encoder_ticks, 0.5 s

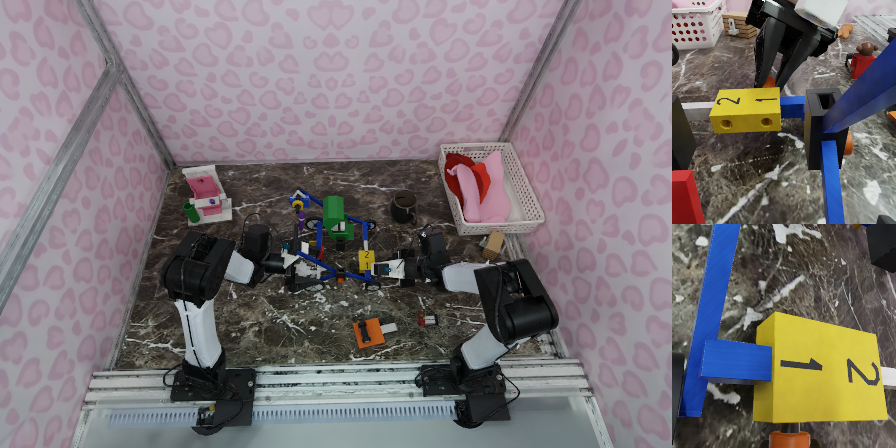R joints 13 91 30 11 -37 -74, 298 -131 45, 36 70 -61, 87 -2 49, 16. L joints -17 113 38 40 71 34, 290 51 72, -1 -98 -19, -100 1 0, 87. Camera -178 11 986, 55 -1 -83, -2 -100 0
2195,3079,2387,2173,1629,1202,16,1856,3334,2483,2509,2852,2432,87

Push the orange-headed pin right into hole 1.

2153,3070,2382,2146,1603,1157,0,1856,3334,2483,2509,2852,2432,86
